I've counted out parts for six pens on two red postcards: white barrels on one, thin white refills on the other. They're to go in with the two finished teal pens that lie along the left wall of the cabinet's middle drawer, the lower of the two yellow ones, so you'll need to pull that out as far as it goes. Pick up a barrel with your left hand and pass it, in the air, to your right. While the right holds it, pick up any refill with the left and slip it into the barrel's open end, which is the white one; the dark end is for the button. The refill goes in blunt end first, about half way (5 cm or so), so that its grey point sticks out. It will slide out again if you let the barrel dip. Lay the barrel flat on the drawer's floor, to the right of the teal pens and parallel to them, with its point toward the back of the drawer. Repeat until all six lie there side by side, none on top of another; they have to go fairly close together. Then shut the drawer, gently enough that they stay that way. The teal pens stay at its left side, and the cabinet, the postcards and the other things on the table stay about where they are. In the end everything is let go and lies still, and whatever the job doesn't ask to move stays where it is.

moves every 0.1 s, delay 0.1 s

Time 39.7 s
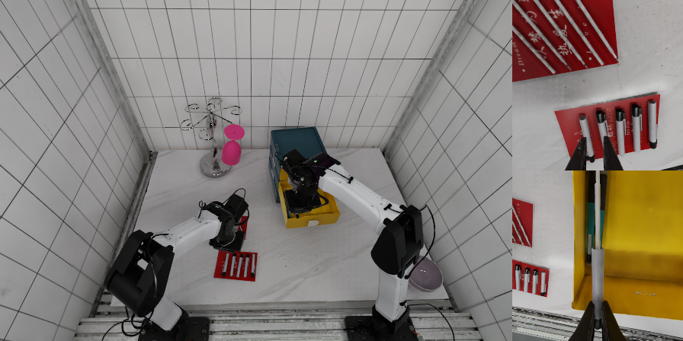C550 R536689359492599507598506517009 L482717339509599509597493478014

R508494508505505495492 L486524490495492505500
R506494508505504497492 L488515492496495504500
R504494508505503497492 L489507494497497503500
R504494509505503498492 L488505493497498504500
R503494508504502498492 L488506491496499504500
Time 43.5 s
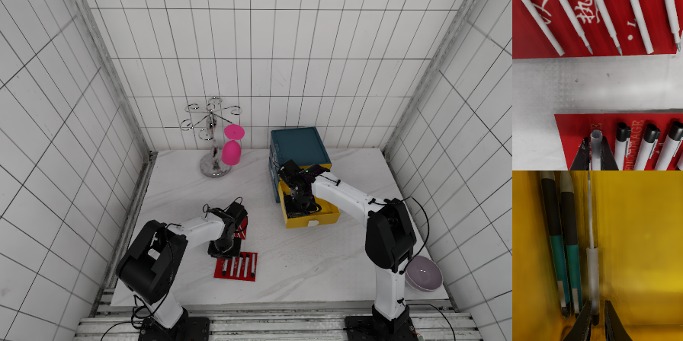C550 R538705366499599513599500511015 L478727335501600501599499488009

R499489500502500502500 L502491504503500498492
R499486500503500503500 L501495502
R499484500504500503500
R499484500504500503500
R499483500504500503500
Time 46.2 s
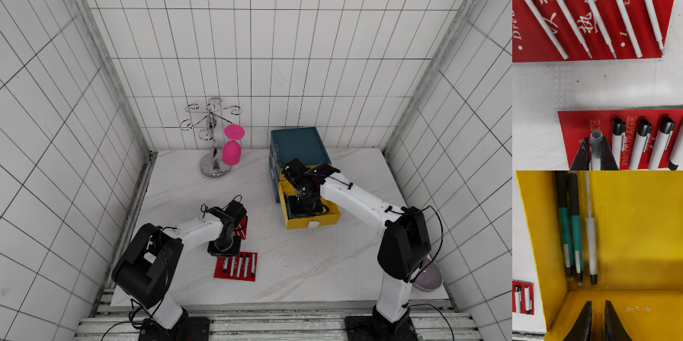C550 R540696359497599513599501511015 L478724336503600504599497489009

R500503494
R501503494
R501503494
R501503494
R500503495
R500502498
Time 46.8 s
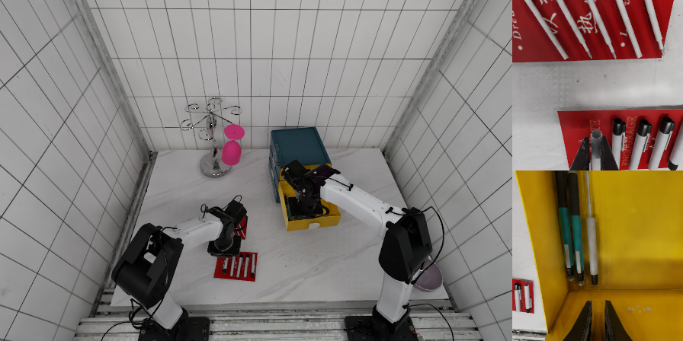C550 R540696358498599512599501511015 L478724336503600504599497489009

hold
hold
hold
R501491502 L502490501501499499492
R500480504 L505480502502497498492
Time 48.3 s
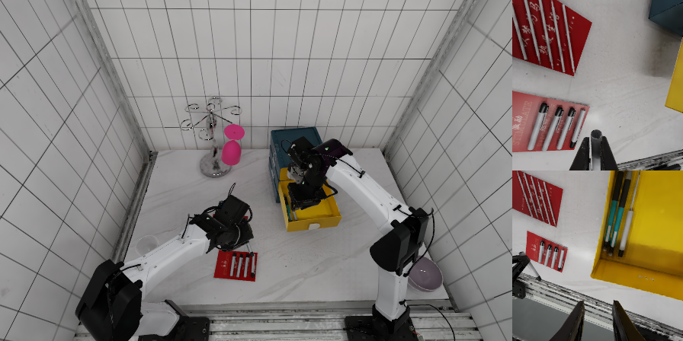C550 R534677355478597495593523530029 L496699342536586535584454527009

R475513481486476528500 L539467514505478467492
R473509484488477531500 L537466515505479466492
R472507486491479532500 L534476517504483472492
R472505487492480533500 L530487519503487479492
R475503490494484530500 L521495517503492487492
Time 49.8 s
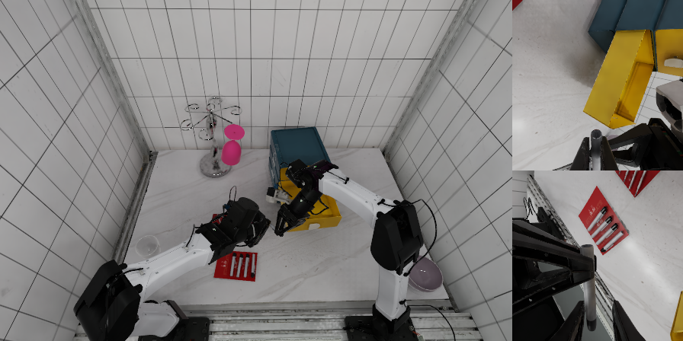C550 R521689341445574461554567550029 L513688350556563554545422543009

R493494501498500506500
R493494500498500506500
R493494501498500506500
R494495501499500505500
R496497501499500503500
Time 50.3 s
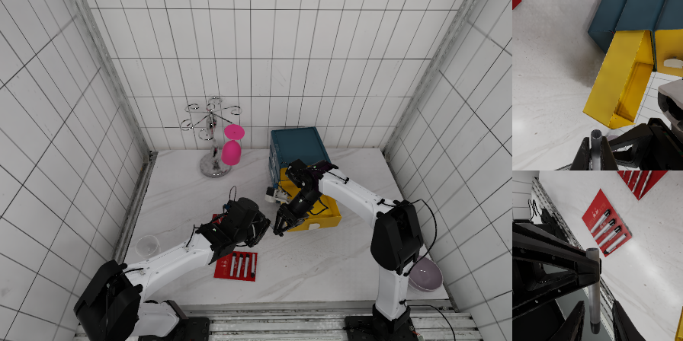C550 R519688341443572460553569550029 L513688350556562555545422543009

R498499501
R499500502
hold
R500501502
R500501501
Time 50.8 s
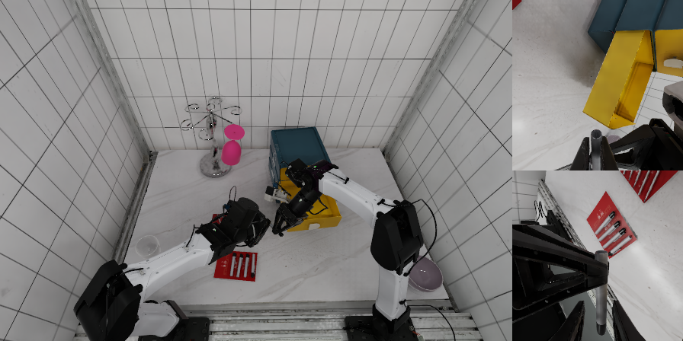C550 R519687341441570460551571549029 L513688350556562555545422543009

R501502501
R501502501
R501503501
R500503500
R500503500
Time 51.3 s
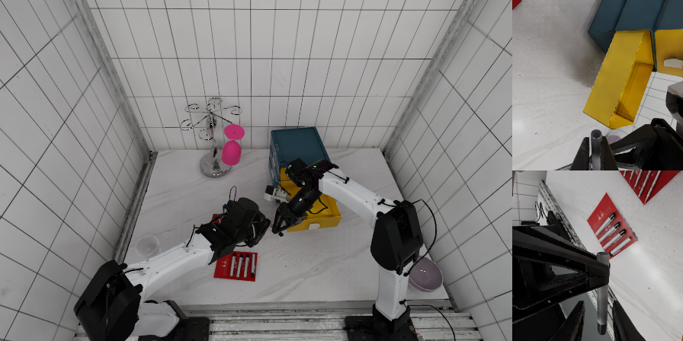C550 R518687341441570460551571549029 L513688350556562555545422543009

R501502500
hold
hold
hold
R501500499500500500470
R501500499500500500470
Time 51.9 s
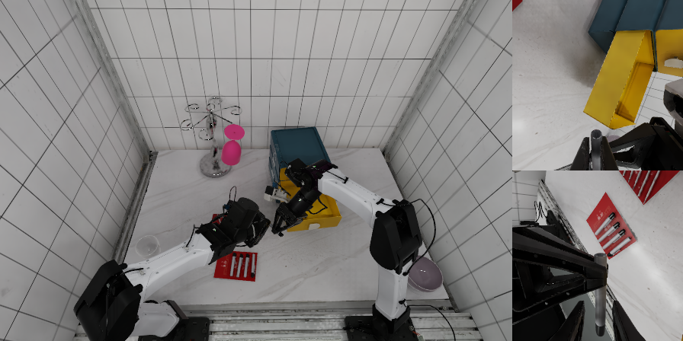C550 R518687341441570460551571549021 L513688350556563554545422543009

R501500499500500500488
R499499498499500501492
R499499498499500501492
R500499498499500501492
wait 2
R499499498
R499499498
R500499498 L500500500501500500514
L500499500501500500512
L500499500501500500510
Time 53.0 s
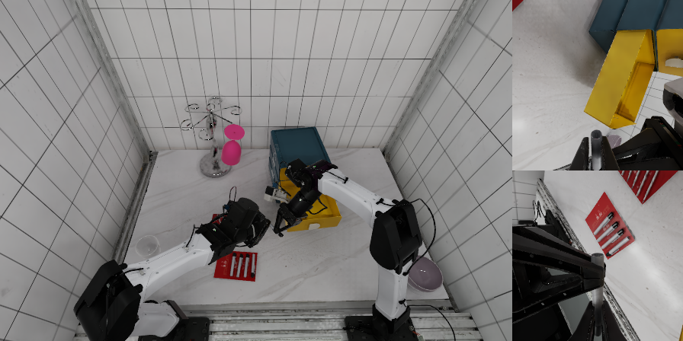C550 R519688341442571460551570550009 L513688349556563554545422543010

L500497501
L501497501
L501497501
L494491496
L488485490
L472494497497502508500
L459505505493504516500
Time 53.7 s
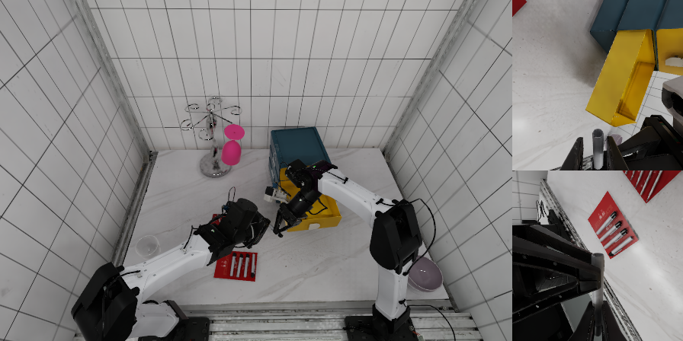C550 R518687340441569459550572549009 L511687348556563554546422543020

L451525518487507524500
L451536522484511527500
L454544521481515528489
L454546519480517528489
L454542519480518527494
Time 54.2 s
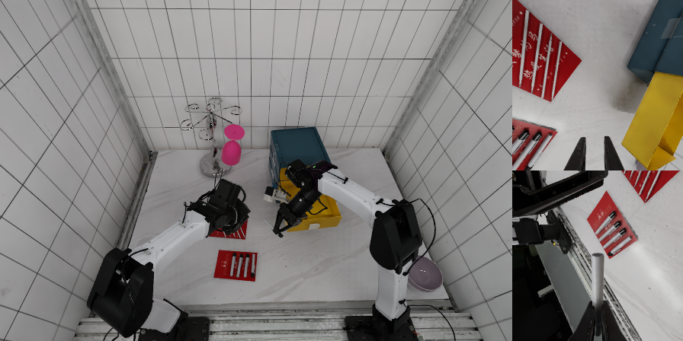C550 R518688341441570459550571549009 L492698360535584541568447551012

L453540519480519526500
L452539519479518525500
L450538518478517526500
L457535512481515522500
L464532505483512518500
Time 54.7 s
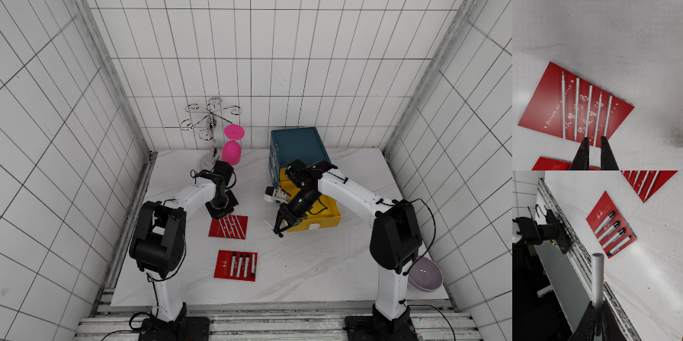C550 R519688341441570459551571549009 L475715373513598515588482545009

L476528495488508511500
L484525493492505507500
L490515493495502504500
L493510493496500503500
L494506494496499502500
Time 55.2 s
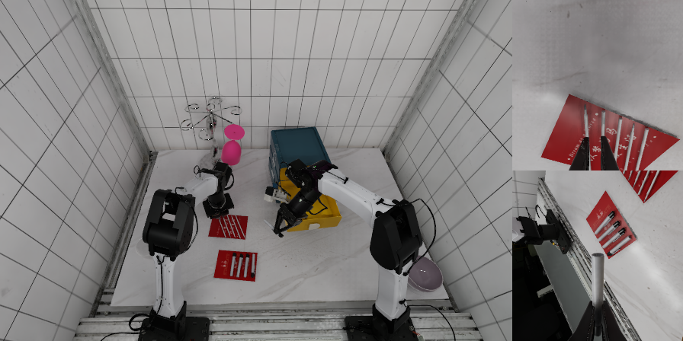C550 R519688341441570459550571549009 L469724374502600505593496537009

L494505494496499502500
L494506494496499502500
L494506494496499502500
L495505495497499501500
L496502495
L498500496
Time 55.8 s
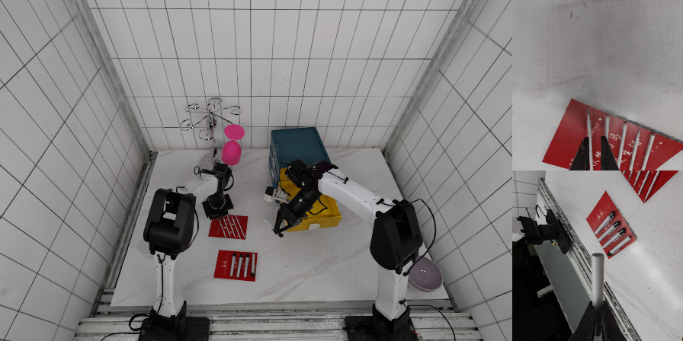C550 R519688341441570459550571549009 L468725374501600504593497537009

L499500496
L500500497
L500500498
hold
hold
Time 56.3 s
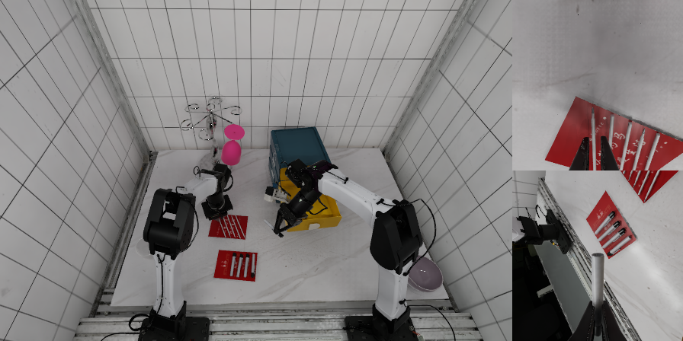C550 R519688341441570459550571549009 L468725373501600502593498538009

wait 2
L500504499499500500500
L500508498497500501500
L500511497497500501500
L500512497496500501500
L500507499
L500503500
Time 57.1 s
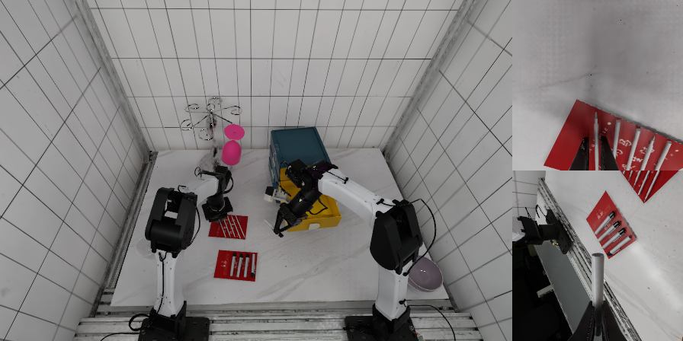C550 R519688341441570459550571549009 L467728372500600499593500538009

L501503500
L500503500
L500503500
L500503500
L501503500499500500490
L501503500499500500490
L500503499
L500503499
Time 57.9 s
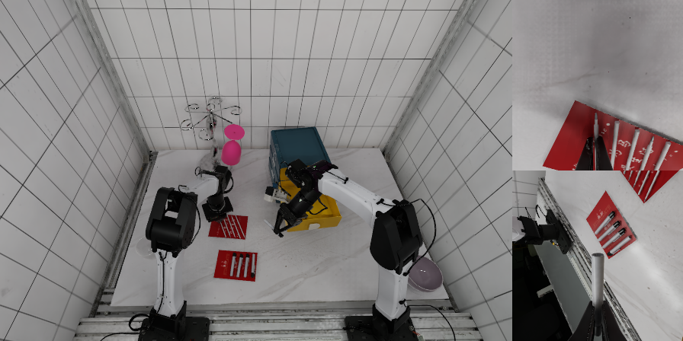C550 R519688341441570459550571549009 L468728372500600499593500538002

L500503499
L500502499
L500503499
L500493502503500500498
L501484505505500499498
L503475504507498498498
L505466504508497496498
L512455502514492490498
L519446501520488485498
L527441500525484478498
L533440505528482474498
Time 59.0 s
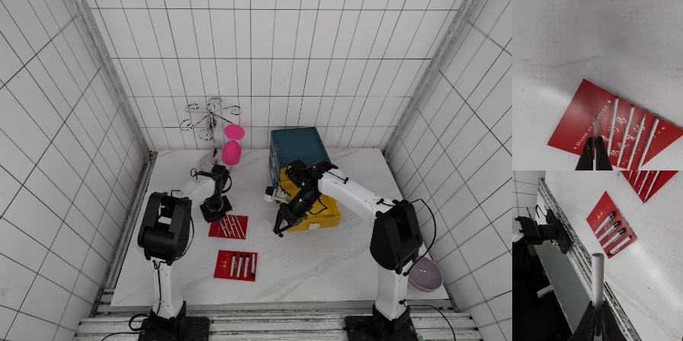C550 R519688341441570459550571549009 L468721369505600506589493544002

L537441508529482471498
L539441510528482469498
L539440511527482467498
L540437511527483465498
L538437510526485465498
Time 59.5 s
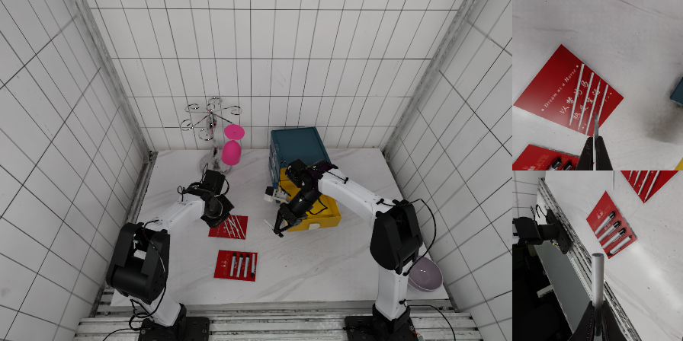C550 R519688341441570459550571549009 L477707366526590535571458557002

L537437510525487466498
L534443508522490471498
L532449504519493475498
L530457499515496482498
L526463496513498487498
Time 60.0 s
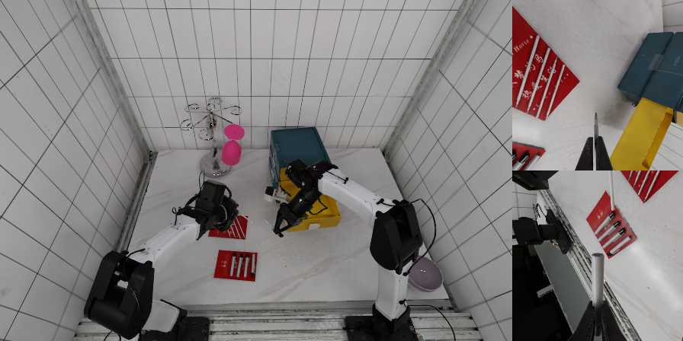C550 R519688341441570459550571549009 L487697365541573554547432556002

L519467499511499490498
L510470503510498492498
L505472506510498493498
L505472506510499494498
L505473505510500494498
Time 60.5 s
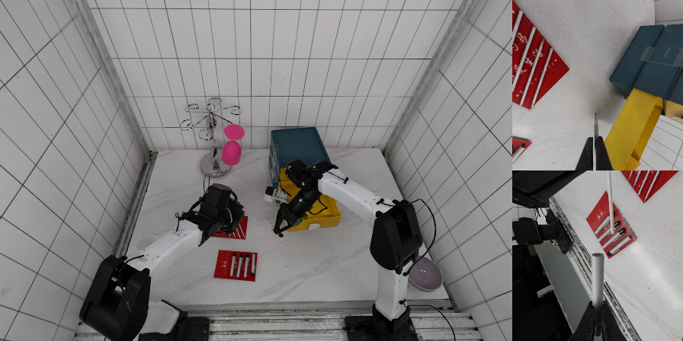C550 R519688341441570459550571549009 L492695363544570556543429556002

L506473505510500494498
L506476504509501495498
L505484503506501496498
L502493502503501498498
hold
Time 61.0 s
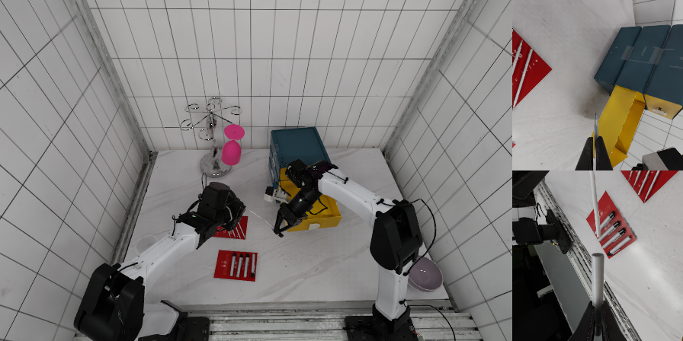C550 R519688341441570459550571549009 L493688364547563562539422549002

hold
hold
L503500498500502500498
L505499497500504499498
L506499496500505499498
L508499495500505499498
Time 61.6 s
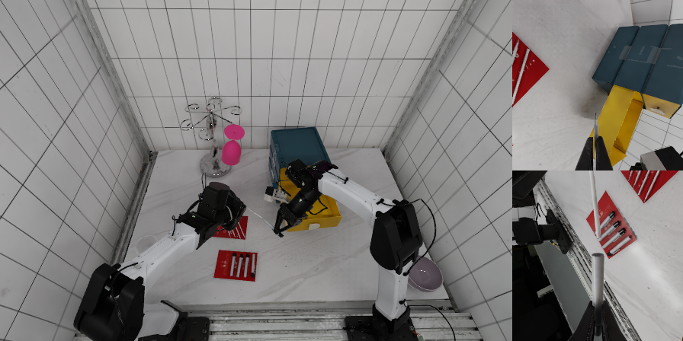C550 R519688341441570459550571549009 L493688364548562562539422549002

L509500495500505500498
L510500494501505500498
L510500493501505500498
L507500495500504501498
L507499495500504501498
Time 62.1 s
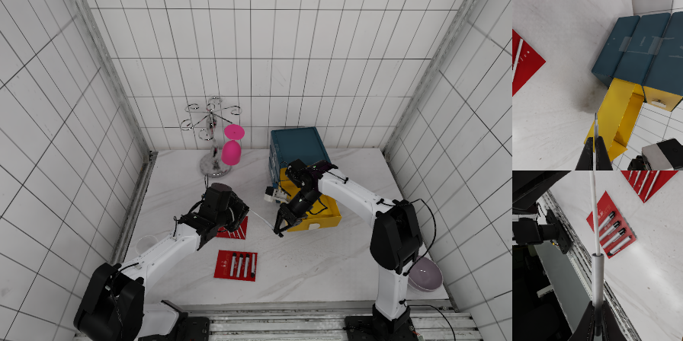C550 R519688341441570459550571549009 L496688363551562560540421547002

L508498495501504501498
L509498494501505501498
L509498494501504501498
L509498494500504501498
L508499494500503501498
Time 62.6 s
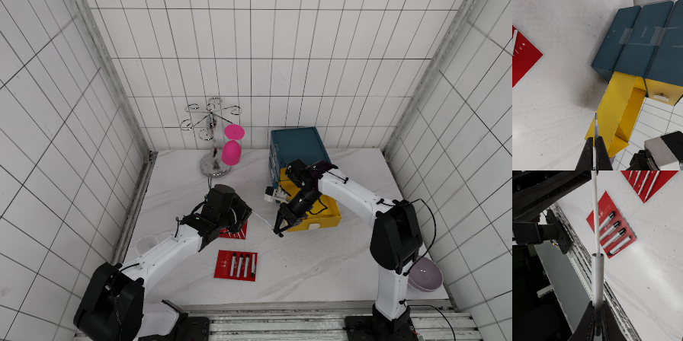C550 R519688341441570459550571549009 L499688361553562558541421546002

L508498495
L507498495500502501498
L506498495
L505498496500501501498
L506498495
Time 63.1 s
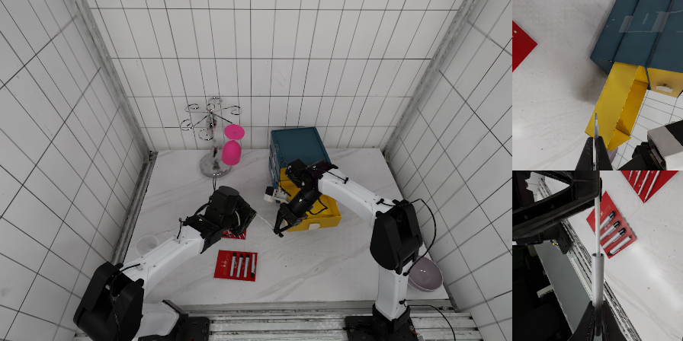C550 R519688341441570459550571549009 L502688359555562556543421544002

L505498496500501501498
L505498496
L504498496500501501498
L504498496
L505498496500501501498
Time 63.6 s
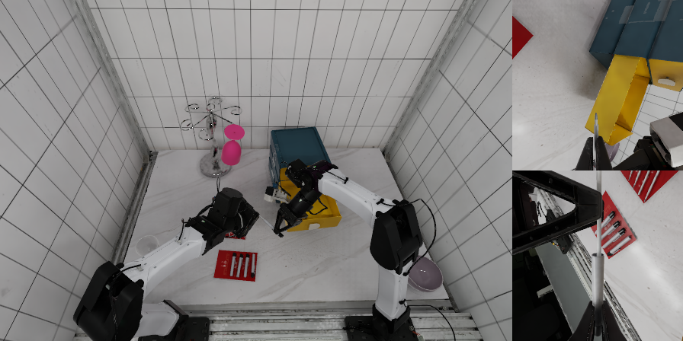C550 R519688341441570459550571549009 L504688357556562555544421543002

L505498495
L505498495500501501498
L503498497
L500498499
L499498500
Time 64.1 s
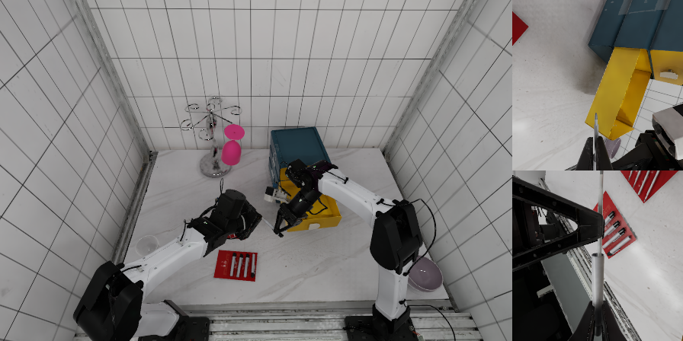C550 R519688341441570459550571549009 L507688355558562553546421542002

L499498500
hold
L499498500
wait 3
L500498501
L501498501
